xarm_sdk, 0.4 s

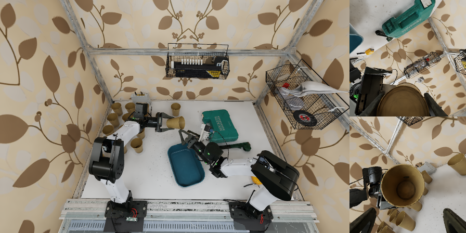R 322 15 210, 79 61 6, 43 -48 -76, 93. L 380 85 205, 12 -96 -25, 86 -2 50, 56. Camera -118 63 883, 63 1 -78, 1 -100 0
right.set_servo_cartesian([322.0, 14.6, 209.9, -85.5, -40.3, -55.3])
right.set_gripper_position(837)
left.set_servo_cartesian([380.5, 84.6, 205.2, 116.9, 55.8, 30.0])
left.set_gripper_position(510)

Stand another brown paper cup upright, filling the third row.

right.set_servo_cartesian([323.3, 16.1, 209.6, -85.7, -40.5, -55.5])
right.set_gripper_position(847)
left.set_servo_cartesian([379.7, 84.7, 202.5, 117.6, 56.2, 30.6])
left.set_gripper_position(413)
